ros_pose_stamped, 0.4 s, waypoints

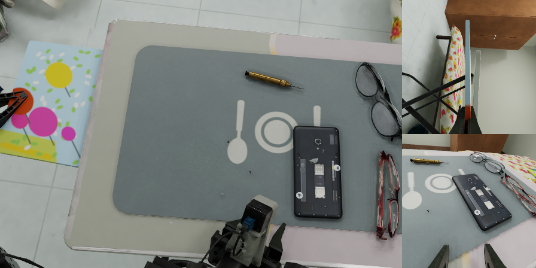R 192 -77 34, 86 -30 -42, -26 -95 17, 41. L 316 382 -22, 78 -62 -6, 9 2 100, 5. Camera -1 -23 860, 35 9 -93, 25 -97 0
right_pose: {position: {x: 0.1924, y: -0.0773, z: 0.0341}, orientation: {x: 0.839, y: -0.066, z: 0.522, w: 0.140}}
right_gripper: {position: 0.0415}
left_pose: {position: {x: 0.3157, y: 0.3820, z: -0.0224}, orientation: {x: 0.645, y: 0.338, z: 0.274, w: 0.628}}
left_gripper: {position: 0.0049}

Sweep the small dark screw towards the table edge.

right_pose: {position: {x: 0.2150, y: -0.0629, z: 0.0119}, orientation: {x: 0.838, y: -0.053, z: 0.519, w: 0.156}}
right_gripper: {position: 0.0417}
left_pose: {position: {x: 0.3155, y: 0.3811, z: -0.0176}, orientation: {x: 0.639, y: 0.335, z: 0.275, w: 0.636}}
left_gripper: {position: 0.0000}
